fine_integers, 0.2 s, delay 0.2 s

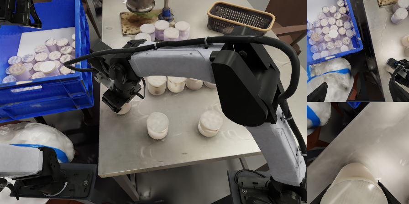R 254 149 36, 18 26 -95, 83 -56 1, 65. L 276 343 313, 51 1 -86, -1 -100 -2, 92. Camera -95 9 565, 55 5 -83, 5 -100 -3
25433,14893,3556,-26132,-13971,-4303,6504,27639,34285,31300,-30178,230,-8204,9180

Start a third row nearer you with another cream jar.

25686,15141,10152,-26042,-13923,-4482,5837,27644,34283,31324,-30174,233,-8220,9180
